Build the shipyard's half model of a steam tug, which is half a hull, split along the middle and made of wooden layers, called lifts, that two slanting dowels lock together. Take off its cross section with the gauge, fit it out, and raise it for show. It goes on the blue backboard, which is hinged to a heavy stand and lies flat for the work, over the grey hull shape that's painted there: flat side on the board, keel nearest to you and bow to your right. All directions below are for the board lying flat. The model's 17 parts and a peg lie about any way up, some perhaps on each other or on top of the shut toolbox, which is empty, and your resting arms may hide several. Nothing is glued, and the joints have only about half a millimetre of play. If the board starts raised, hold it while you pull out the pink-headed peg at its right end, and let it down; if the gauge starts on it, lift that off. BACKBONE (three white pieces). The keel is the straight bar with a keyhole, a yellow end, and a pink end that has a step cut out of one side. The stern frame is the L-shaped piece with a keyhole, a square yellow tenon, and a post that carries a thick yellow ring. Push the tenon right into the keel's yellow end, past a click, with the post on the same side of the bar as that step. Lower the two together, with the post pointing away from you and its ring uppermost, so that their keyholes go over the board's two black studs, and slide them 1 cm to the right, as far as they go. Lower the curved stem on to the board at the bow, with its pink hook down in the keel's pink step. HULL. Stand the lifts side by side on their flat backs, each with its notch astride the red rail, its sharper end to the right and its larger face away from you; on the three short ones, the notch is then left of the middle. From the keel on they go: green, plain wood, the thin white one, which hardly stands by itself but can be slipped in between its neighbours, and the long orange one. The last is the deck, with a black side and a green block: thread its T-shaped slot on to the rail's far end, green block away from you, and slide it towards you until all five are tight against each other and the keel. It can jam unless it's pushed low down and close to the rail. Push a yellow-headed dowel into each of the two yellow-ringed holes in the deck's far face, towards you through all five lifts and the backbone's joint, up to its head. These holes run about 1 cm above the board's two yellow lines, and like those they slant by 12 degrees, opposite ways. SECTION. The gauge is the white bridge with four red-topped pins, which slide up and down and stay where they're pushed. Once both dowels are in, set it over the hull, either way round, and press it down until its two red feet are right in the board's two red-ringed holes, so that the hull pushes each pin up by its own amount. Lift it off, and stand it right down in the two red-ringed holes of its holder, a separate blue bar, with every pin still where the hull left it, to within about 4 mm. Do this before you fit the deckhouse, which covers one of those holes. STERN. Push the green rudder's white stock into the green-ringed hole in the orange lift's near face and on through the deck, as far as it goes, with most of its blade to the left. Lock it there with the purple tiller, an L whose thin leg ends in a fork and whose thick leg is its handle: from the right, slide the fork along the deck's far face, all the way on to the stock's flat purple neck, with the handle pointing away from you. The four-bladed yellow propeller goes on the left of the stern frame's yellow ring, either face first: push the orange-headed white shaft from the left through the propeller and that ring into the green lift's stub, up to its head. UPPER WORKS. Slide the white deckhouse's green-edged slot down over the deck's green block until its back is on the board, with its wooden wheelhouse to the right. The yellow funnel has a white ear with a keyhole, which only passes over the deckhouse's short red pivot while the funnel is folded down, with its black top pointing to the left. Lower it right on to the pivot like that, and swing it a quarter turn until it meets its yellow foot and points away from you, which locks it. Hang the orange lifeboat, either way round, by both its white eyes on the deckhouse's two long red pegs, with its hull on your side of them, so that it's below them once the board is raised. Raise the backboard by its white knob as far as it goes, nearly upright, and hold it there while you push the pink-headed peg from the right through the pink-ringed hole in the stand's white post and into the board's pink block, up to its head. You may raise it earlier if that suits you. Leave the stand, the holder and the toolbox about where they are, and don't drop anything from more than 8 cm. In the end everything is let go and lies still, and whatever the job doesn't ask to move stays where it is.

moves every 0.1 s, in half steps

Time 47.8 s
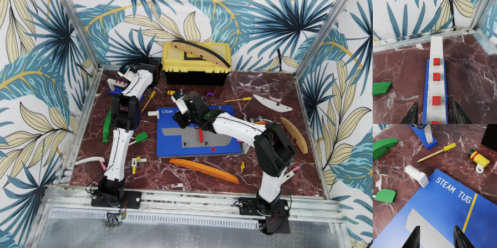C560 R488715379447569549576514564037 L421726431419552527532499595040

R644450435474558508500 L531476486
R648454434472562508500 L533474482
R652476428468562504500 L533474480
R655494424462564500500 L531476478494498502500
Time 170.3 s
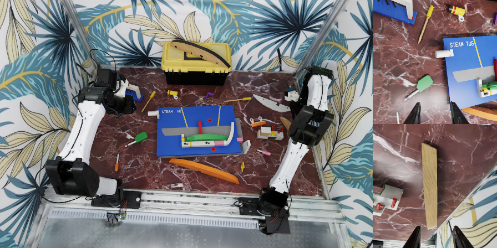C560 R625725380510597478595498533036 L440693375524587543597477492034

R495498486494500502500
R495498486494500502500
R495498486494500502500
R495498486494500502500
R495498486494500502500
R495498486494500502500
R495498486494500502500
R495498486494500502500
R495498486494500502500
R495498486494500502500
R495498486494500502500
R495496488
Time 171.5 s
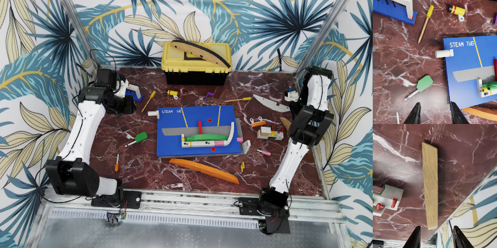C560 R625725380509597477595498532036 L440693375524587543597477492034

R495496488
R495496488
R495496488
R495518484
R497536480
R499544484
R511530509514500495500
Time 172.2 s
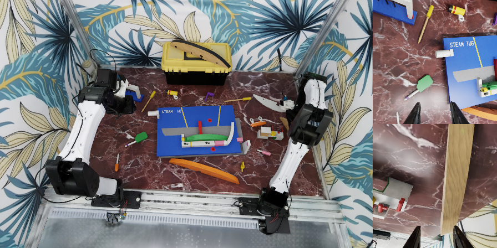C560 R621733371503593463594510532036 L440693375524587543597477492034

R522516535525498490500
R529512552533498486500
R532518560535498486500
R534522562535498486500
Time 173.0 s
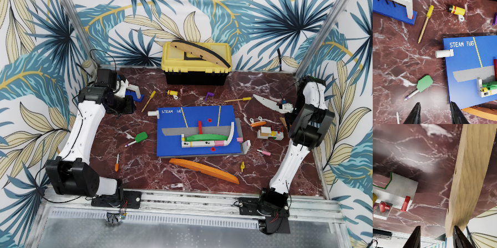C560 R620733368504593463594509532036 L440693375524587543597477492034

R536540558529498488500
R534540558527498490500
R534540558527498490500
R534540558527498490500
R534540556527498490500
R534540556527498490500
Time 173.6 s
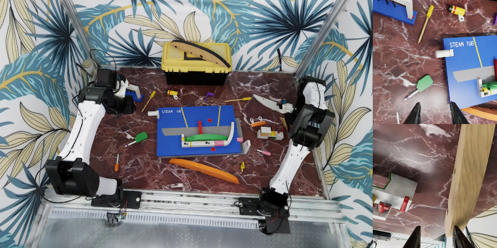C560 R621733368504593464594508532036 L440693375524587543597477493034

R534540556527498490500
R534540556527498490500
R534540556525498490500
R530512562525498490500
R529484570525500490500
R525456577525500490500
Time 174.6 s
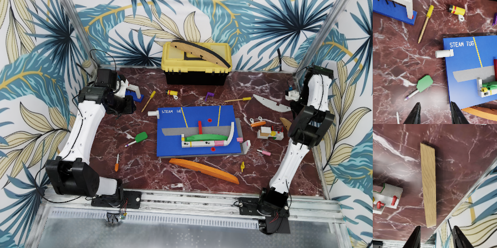C560 R625724380510597478594497533036 L440693375524587543597477493034

R489508489490500507500
R490506493492500505500
R492500493494500504500
R491496491
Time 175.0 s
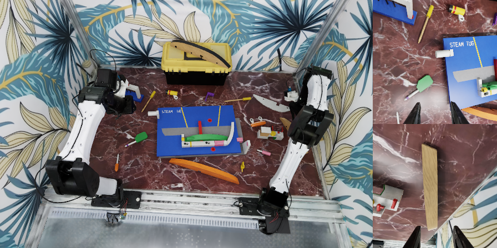C560 R625725380509597477595498533036 L440693375524587543597477493034

R491494489
R493496486494500502500
R493498484494500502500
R493498484494500502500
R493498484494500502500
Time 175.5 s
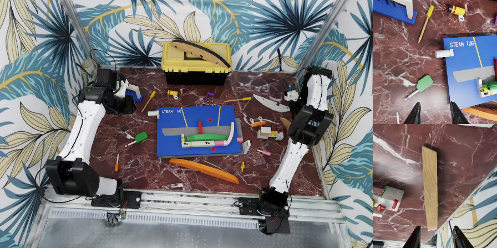C560 R625725380509597478595498533036 L440693375524587543597477493034

R493498484494500502500
R495496486494500502500
R495494488
R495494488
R495494488
R495494488
R495494488
R495494488
R495494490
R495492490
R495492490
R495492490
R495492490
R497516484
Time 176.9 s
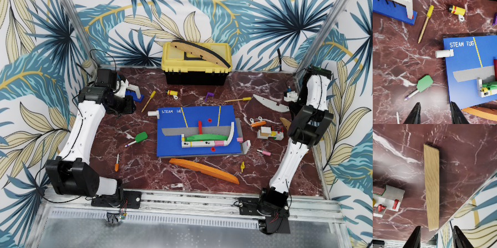C560 R624726379509597476595500533036 L440693375524587543597477493034

R499534480
R503544482
R514542505510498495500
R524538527520498493500
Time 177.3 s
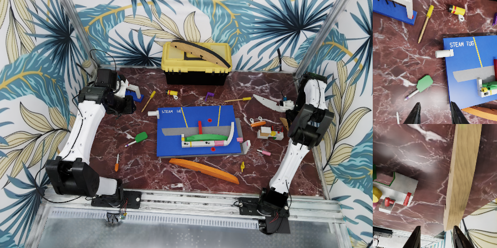C560 R620731369503593463594510532036 L440693375524587543597477493034

R531536544527498488500
R538532558531498486500
R538532562533498486500
R540534562533498486500
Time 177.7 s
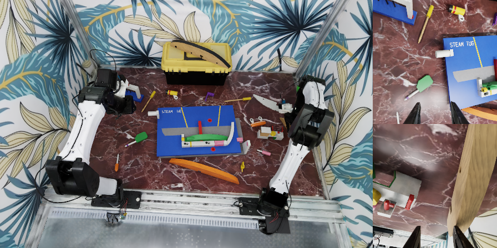C560 R620733368503592462594510532036 L440693375524587543597477493034

R540536560533498486500
R540542558531498486500
R540544558529498488500
R540544558527498488500
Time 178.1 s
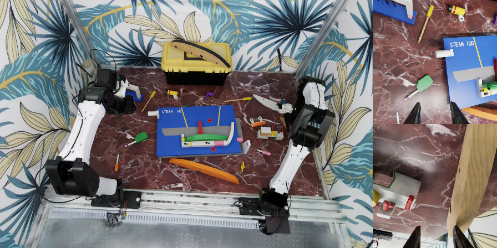C560 R620733368503593464594509532036 L440693375524587543597477493034

R540542558527498488500
R540542558527498488500
R540542558527498488500
R540544558525498488500
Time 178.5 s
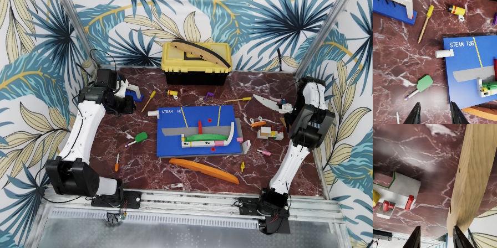C560 R620733368504593464594509532036 L440693375524587543597477493034

R540542558525498488500
R540542558527498488500
R540542558527498488500
R538514564525498488500
R535486572525498488500
R533460576525498488500
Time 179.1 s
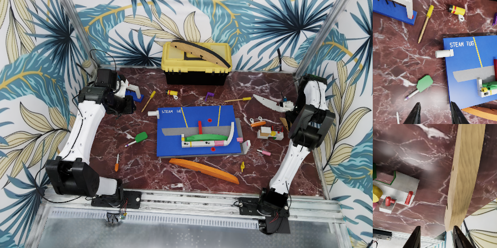C560 R621729371505595468594506532036 L440693375524587543597477493034

R527450572521498491500
R519480547512500495500
R507508518
R495528490486498505500
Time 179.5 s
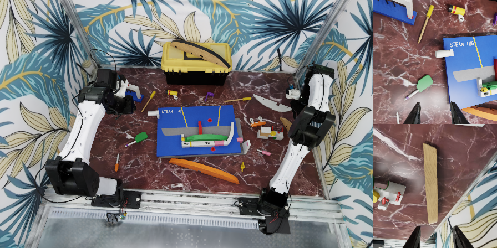C560 R625721379511598481594496533036 L440693375524587543597477493034

R495532488486498507500
R497528490488500505500
R497528492488500505500
R497524492490500505500
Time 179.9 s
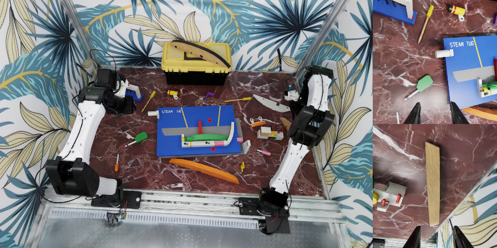C560 R624724379509597478594499533036 L440693375524587543597477493034

R497514492492500503500
R498500494
R500494494
R498494494
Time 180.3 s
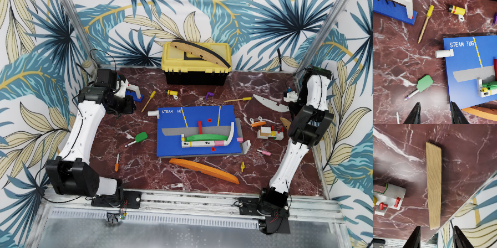C560 R624725379509597476594500533036 L440693375524587543597477493034

R498494494
R497496492
R497496492
R497496492
R497496492
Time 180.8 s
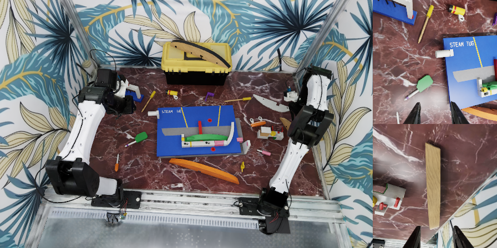C560 R624725379509597477594499533036 L440693375524587543597477493034

R497496492
R495498490
R495500488
R495500488
R495500488
R495500488
R495500488
R495500488
R495500488
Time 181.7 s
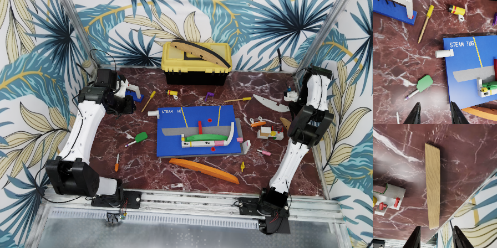C560 R624725379509597477594499533036 L440693375524587543597477493034

R495498490
R497496492
R497496492
R497496492
R499518488
R501536484
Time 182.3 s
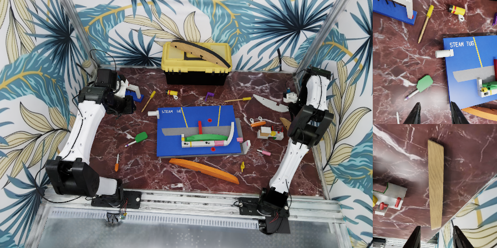C560 R623727377507596472594503533036 L440693375524587543597477493034

R505544486
R517532509514500495500
R526520534525498488500
R533516552533498486500
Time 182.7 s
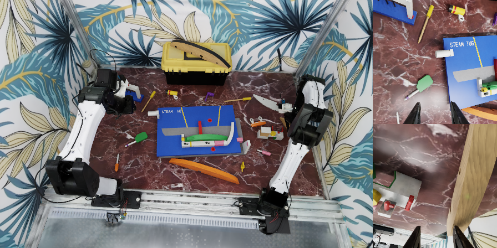C560 R619733368502592460594512532036 L440693375524587543597477493034

R538518560537498484500
R540524562535498486500
R540530562535498486500
R540534562533500486500
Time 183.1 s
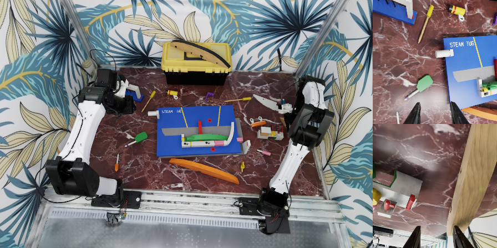C560 R619733368502592462594511532036 L440693375524587543597477493034

R542540559533500486500
R542542559531500486500
R542542559531500486500
R542542559529500488500
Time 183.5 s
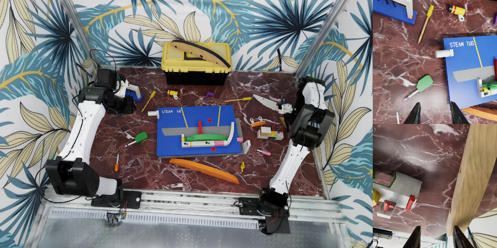C560 R619733368503593463594510533036 L440693375524587543597477493034

R542542559529500488500
R542542559529500488500
R542542559529500488500
R542542559529500488500
R542542559529500488500
R542542559529500488500
R538514566527500488500
R537484572527500488500
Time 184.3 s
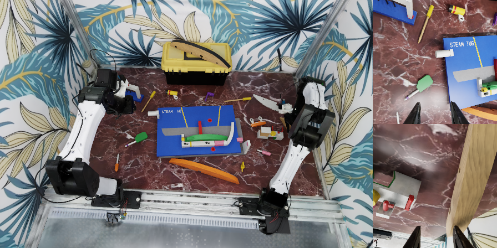C560 R620732368503593464594509533036 L440693375524587543597477493034

R533458578527500488500
R527440576527500488500
R517460553517500491500
R507488522
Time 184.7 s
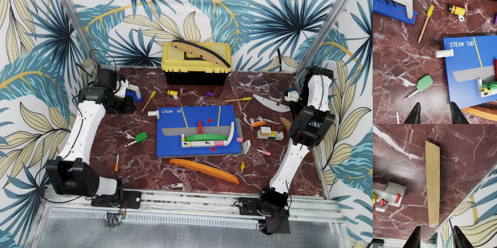C560 R625723379510597479594498533036 L440693375524587543597477493034

R496510496492500503500
R493516490490500505500
R495512492492502503500
R498508494494502502500
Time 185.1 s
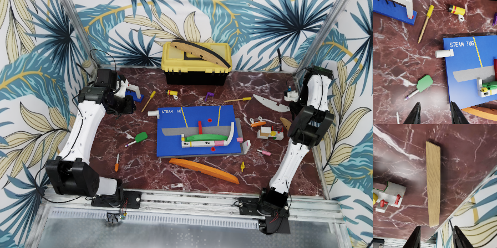C560 R624724379509597477594499533036 L440693375524587543597477493034

R498506494
R498502494
R495498492
R495496492
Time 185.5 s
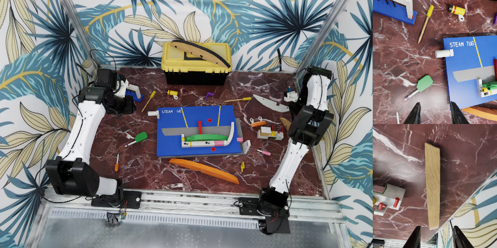C560 R624725379509597477594499533036 L440693375524587543597477493034

R495496490
R495496490
R495496490
R495496490
R495496490
R495496490
R495496490
R495496490
R497496490
R497496490
R497496490
R495496490
R497496490
R497496490
R495496490
R499518486
R501536482
R503546482
R512538503510498495500
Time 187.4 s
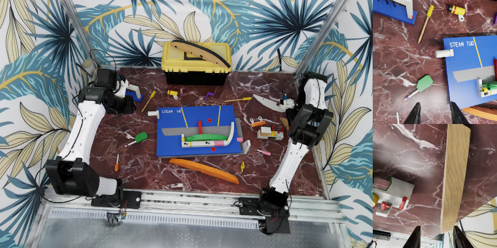C560 R621731371503593464594509532036 L440693375524587543597477493034

R522526529521498491500
R531522548531498486500
R536522558535498486500
R538526560535498486500
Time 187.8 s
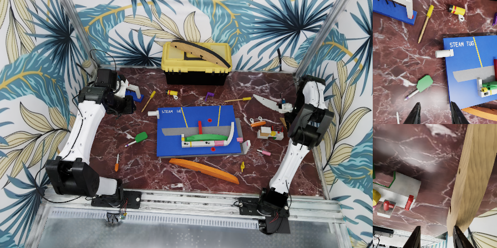C560 R620733368502592462594511532036 L440693375524587543597477493034

R538530558533498486500
R538536558533498486500
R540542556531498486500
R540544556529498488500
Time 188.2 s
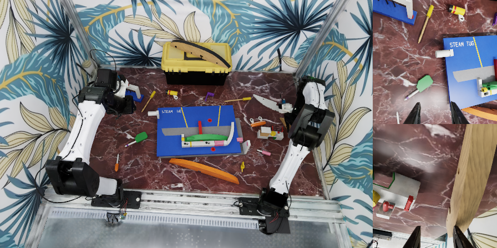C560 R620733368503593464594509532036 L440693375524587543597477493034

R540542556527498488500
R540542556527498488500
R540542556527498488500
R540542556527498488500
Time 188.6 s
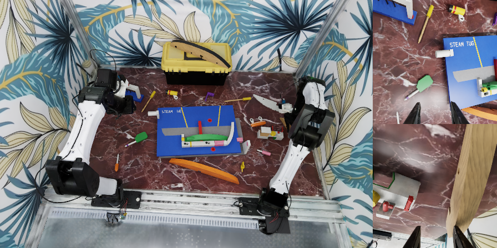C560 R620733368504593464594509533036 L440693375524587543597477493034

R540542556527500488500
R540542556527500488500
R540542556527500488500
R540542556527500488500
R536514562527500488500
R534486568527500488500
R531458574527500488500
R525442575525498490500
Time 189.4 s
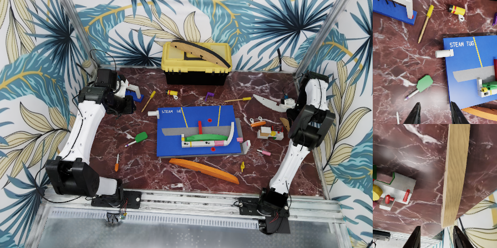C560 R622726373507596471594503533036 L440693375524587543597477493034

R520468555516500493500
R509498521
R498520494490500505500
R493524484486500505500
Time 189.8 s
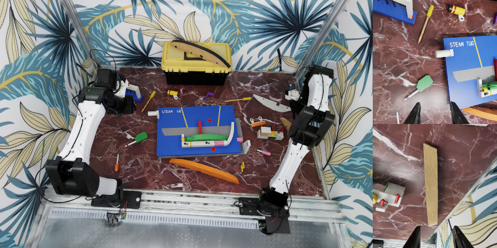C560 R625722380510597479594497533036 L440693375524587543597477493034

R493518488490500505500
R495516488490500505500
R495516490492500505500
R495512490492500503500
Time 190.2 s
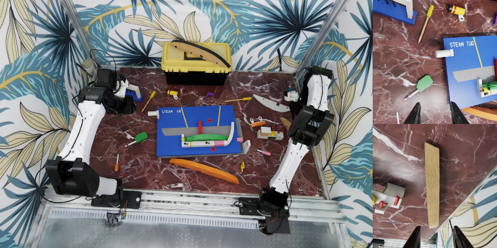C560 R625724379509597477594499533036 L440693375524587543597477493034

R495504490
R495500490
R495498492
R495498492
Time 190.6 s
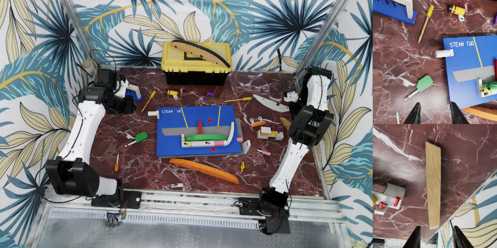C560 R624725379509597476594499533036 L440693375524587543597477493034

R496496494
R497496492
R497496492
R497496492
R497496492
R497496492
R497496492
R497496492
R497496492
R497496492
R497496492
R497496492
R497496492
R499520488
R501538484
R505546484
R516534507512500495500
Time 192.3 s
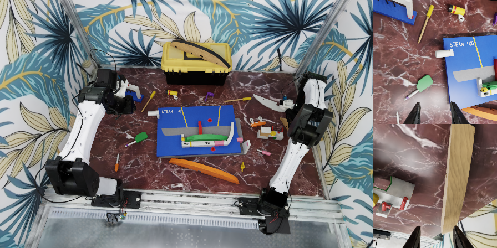C560 R621732371503593463594509532036 L440693375524587543597477493034

R526522530525500490500
R531516546533498486500
R536518556535498486500
R538524560535498486500
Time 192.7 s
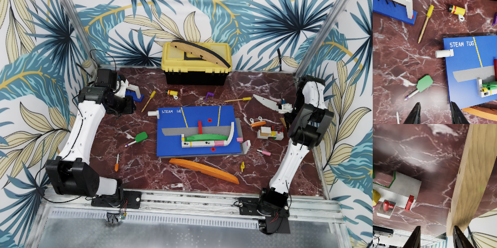C560 R620733368503592461594511532036 L440693375524587543597477493034

R540528560535498486500
R540534558533498486500
R540540558533500488500
R540542556531500488500
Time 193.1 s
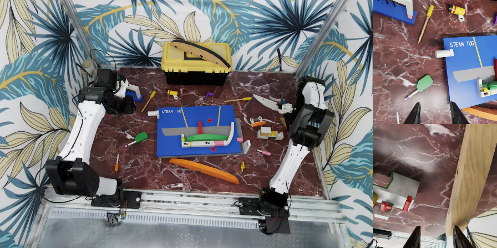C560 R620733368504593463594509533036 L440693375524587543597477493034

R538540556529500490500
R536540556527498490500
R536540554527498490500
R534540554528498492500
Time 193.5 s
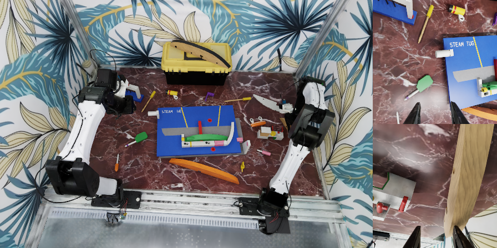C560 R621733368506593464594507533036 L440693375524587543597477493034

R532540554528500492500
R532540554526500492500
R532540554526500492500
R532538554526500492500
R528510560526500492500
R526482566526500492500
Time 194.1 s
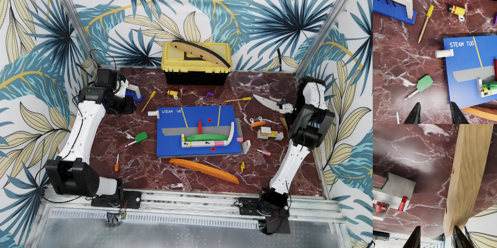C560 R621733369506593464594507533036 L440693375524587543597477493034

R523456573528500492500
R519438573528500492500
R513460551520500495500
R504486524508500501500
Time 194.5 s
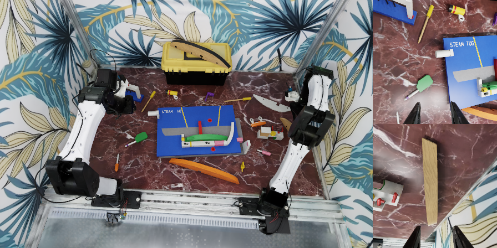C560 R625723379512597478594496533036 L440693375524587543597477493034

R492510497494500506500
R490514495492500507500
R492512497494500506500
R492506499496500506500
